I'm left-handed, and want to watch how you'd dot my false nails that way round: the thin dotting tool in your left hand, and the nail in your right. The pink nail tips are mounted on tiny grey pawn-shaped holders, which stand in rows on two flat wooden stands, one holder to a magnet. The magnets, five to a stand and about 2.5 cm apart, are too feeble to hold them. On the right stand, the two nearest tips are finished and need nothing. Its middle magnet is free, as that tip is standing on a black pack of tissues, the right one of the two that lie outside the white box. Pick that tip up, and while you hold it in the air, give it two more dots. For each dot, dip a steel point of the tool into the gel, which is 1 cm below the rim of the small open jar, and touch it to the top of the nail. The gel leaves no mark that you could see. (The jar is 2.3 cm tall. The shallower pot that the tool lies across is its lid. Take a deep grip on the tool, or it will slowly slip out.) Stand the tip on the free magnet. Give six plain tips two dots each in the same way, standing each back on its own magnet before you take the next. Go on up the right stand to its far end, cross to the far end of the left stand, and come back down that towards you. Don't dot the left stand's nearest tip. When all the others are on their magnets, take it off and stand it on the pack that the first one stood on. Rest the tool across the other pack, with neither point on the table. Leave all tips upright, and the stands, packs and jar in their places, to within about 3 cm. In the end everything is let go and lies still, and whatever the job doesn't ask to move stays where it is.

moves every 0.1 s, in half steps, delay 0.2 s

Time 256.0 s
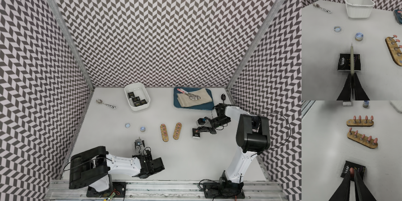C551 R573710355431572492488500599011 L484712329487559579597493521008

R498514506
R498512506
R500508507502502501500
R498506506
R498504506
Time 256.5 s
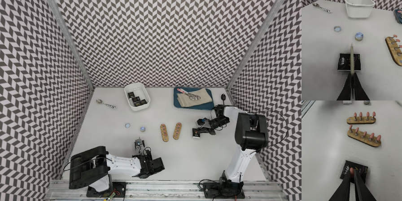C551 R573712355431571490488502599011 L484712329487560579597493521008

R498504506
R499504504
R499502504
R498502503
hold
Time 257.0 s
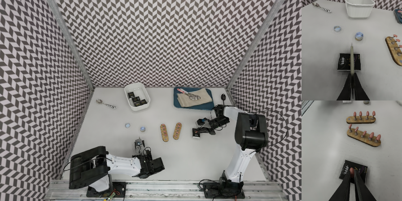C551 R573713356431572491488501599011 L484712329487560579597493521008

hold
hold
R498500496
R498500496
R498500496
